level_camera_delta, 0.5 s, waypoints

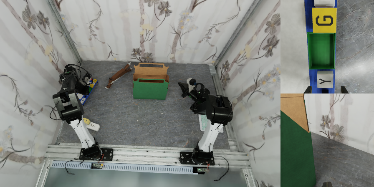R 278 857 576, -65 2 76, 76 2 65, 0. L -393 916 537, 8 98 16, 93 -2 -36, 33. Camera 974, 0 86 50, 100 0 0

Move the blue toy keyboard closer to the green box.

L501519501500500500501
